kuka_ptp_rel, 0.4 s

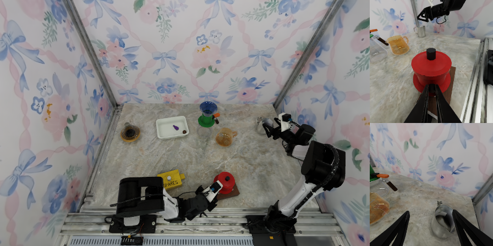R joints -27 109 52 43 -52 -16, 472 -399 151, 89 42 -16, 44 -89 8, 81. L joints -83 101 25 57 -31 -5, 132 -72 77, 60 -74 -30, -78 -62 -6, 13. Camera -120 83 879, 63 0 -78, 0 -100 1

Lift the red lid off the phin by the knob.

R: PTP_REL {A1 3.34, A2 -8.93, A3 3.53, A4 -22.82, A5 -1.42, A6 -12.96}
R: GRIP(75.2)
L: PTP_REL {A1 2.17, A2 0.47, A3 0.65, A4 -2.13, A5 -8.72, A6 -3.30}
L: GRIP(0.0)
